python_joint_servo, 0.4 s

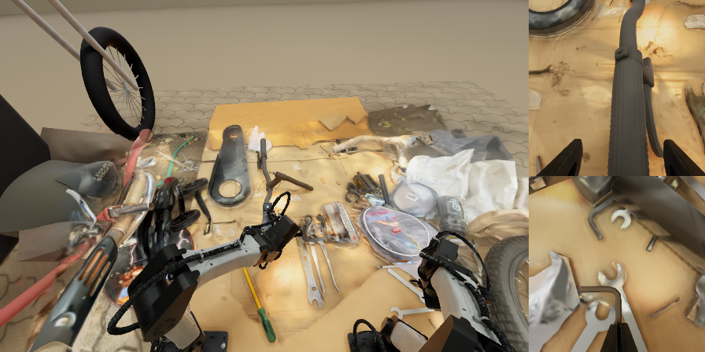R joints -36 63 33 -45 29 66, 109 -462 64, -12 -52 -85, -96 27 -3, 4. L joints -50 93 58 -24 -36 -43, 322 58 110, 72 7 -69, 9 -100 -2, 62. Camera -74 45 800, 70 3 -72, 1 -100 -3
right.servo_j([-0.635, 1.104, 0.571, -0.794, 0.512, 1.151])
right.gripper.move(0.004)
left.servo_j([-0.865, 1.630, 1.015, -0.416, -0.636, -0.757])
left.gripper.move(0.062)

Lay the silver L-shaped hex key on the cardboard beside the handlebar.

right.servo_j([-0.164, 1.023, 0.650, -0.966, 0.461, 0.999])
right.gripper.move(0.000)
left.servo_j([-0.815, 1.706, 0.993, -0.262, -0.599, -0.686])
